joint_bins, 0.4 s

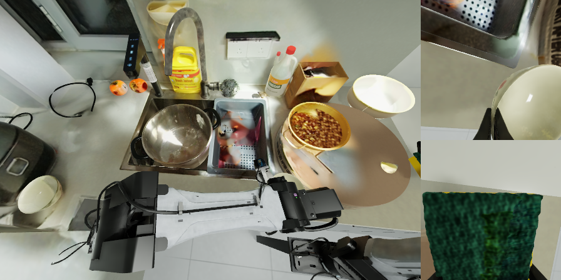R joints -42 103 80 -54 14 40, 262 -596 110, 1 -33 -94, -99 -10 2, 69. L joints -78 127 100 -50 -17 -96, 151 -148 51, 34 -15 -93, 29 -92 26, 5. Camera 47 3 578, 48 9 -87, 10 -99 -5

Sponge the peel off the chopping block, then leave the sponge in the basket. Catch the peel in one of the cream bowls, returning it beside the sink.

131 123 111 144 133 130 149 128 128 128 128 128 128 0
